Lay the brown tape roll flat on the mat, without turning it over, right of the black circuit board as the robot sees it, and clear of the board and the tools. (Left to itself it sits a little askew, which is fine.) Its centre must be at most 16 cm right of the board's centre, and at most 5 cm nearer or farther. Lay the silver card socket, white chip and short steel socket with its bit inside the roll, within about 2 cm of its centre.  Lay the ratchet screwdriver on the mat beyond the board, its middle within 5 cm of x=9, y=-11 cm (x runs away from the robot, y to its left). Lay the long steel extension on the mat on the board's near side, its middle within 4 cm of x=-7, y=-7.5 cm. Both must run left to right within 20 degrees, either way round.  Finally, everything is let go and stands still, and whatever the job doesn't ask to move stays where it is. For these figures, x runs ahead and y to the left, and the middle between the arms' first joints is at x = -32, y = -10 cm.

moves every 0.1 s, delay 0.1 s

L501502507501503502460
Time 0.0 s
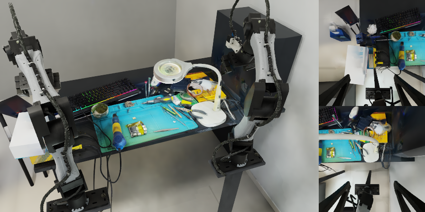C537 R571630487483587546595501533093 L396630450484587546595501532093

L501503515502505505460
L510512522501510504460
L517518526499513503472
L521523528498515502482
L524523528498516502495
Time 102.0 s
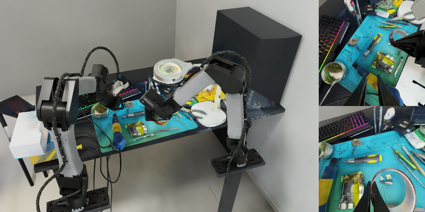C537 R489692496472565571596514524007 L455676489540577549577500436023

R491497502
R491496503500501503494
R491495504500501503494
R491492504500501503494
R490489504501501504494
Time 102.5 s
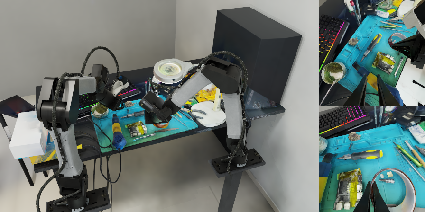C537 R489696496474568569596513524007 L455676489540577549577500436023

R490488504501501504494
R491488504502501504494
R491488504502501504494
R492488504502501504494
R493489504502501504494
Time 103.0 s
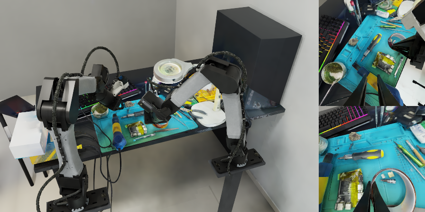C537 R488695496473567569596514524007 L455676489540577549577500436023

R496492503
R498495502
R499495502
R499495502
R499495502
R499495501
R499496501
R499496501
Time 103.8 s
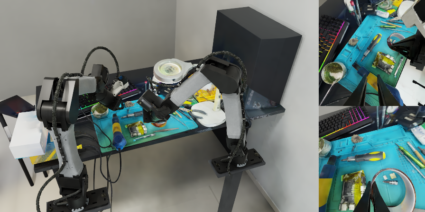C537 R487694496472567569596516524007 L455676489540577549577500436023

R500496501
R500497501
R500497501
R500497500
R500498500
hold
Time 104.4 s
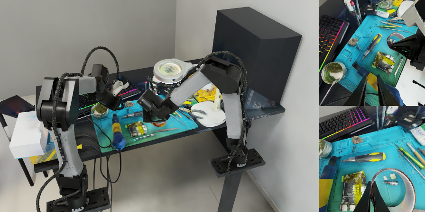C537 R487694497472566570596516524007 L455676489540577549577500436023

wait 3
R506513499497498492494
R510523498495497487494
R512528497494497484494
R512532500491496480494
R513534502489495477494
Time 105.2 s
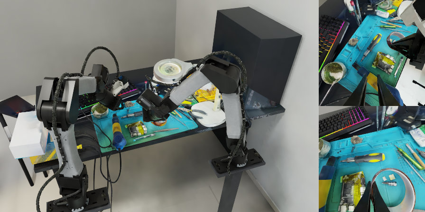C537 R487694497475568569596512524007 L455676489540577549577500436023

R504522509490497485494
R497511513491499493494
R498511507492499495494
R501515500493498495494
R505521493493497493494
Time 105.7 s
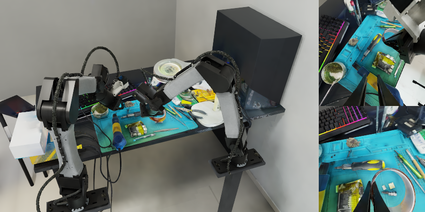C537 R485693504480572566597507522007 L455676489540577549577500436023

R507524491493497492494
R506523492494497493494
R505522492494497493494
R504518493495497495494
R503510495497498497494
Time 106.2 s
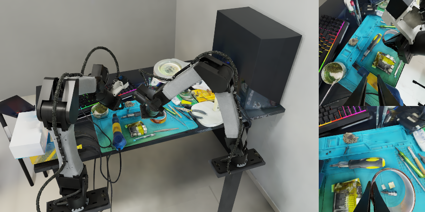C537 R486697503482575563597504523007 L455676489540577549577500436023

R501503498
R501502499
hold
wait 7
R502501500
hold
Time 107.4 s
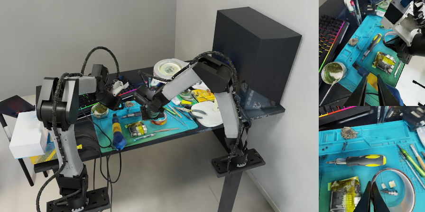C537 R487699502482577562597502525007 L455676489540577549577500436023

R501501500500500500518
R501501499500500500518
R500500499500500500514
R497497501
R497496502
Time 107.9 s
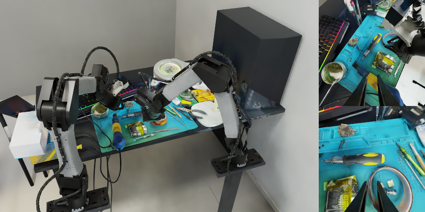C537 R488700502483577561597501525023 L455676489540577549577500436023

R497496502
R497496502
R497496501
R497496501
R497496501
R497496502
R497497502
R498498501
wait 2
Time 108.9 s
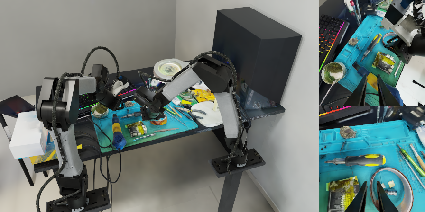C537 R487699502483577562597502525023 L455676489540577549577500436023

hold
R497481503506502503500
R494462506512503507500
R491448502516501510500
R488439495519498513500
R496452479513491510500
R508473470507486505500
R514490471503486501500
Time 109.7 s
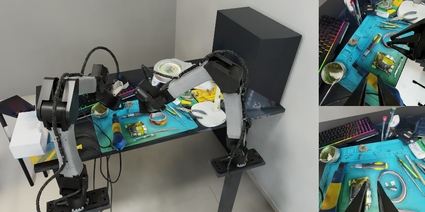C537 R484682498469564571594511531023 L455676489540577549577500436023

R515500478500488498500
R512505483499491498500
R512507486499493497500
R512507488499494497500
R510505489499495498500
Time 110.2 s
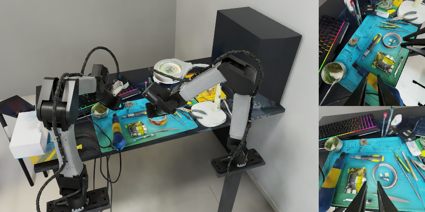C537 R490684493466565567592508539023 L455676489540577549577500436023

R509504490499495498500
R508504491499495498500
R509505491499496498500
R509505491499496498500
R509505491499496498500
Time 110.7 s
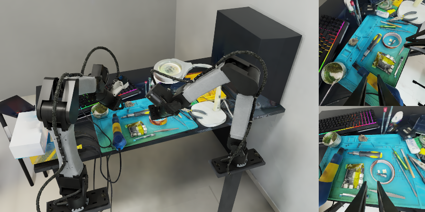C537 R493685491465567566591507541023 L455676489540577549577500436023

R506503493499496499500
R504502494499497499500
R503501495
R503501496
R504501496
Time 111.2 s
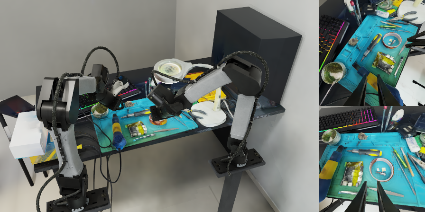C537 R494685490465567565590507542023 L455676489540577549577500436023

R504501496
R504502496
R502502497
R501502498
R500501499
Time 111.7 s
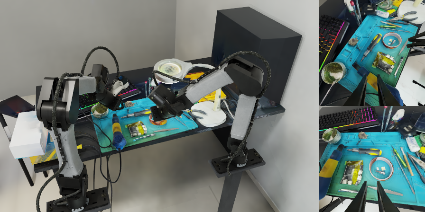C537 R495685489464568564590507543023 L455676489540577549577500436023

R501501499
hold
hold
hold
hold
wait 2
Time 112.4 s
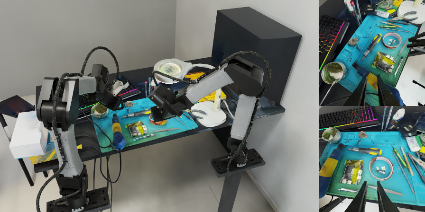C537 R495686489464568564590506544023 L455676489540577549577500436023

hold
hold
hold
hold
hold
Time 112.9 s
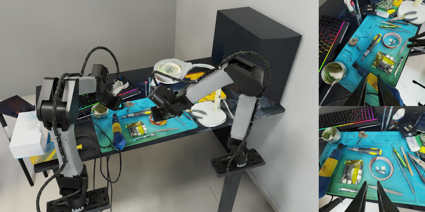C537 R495686489464568564590506544023 L455676489540577549577500436023

done
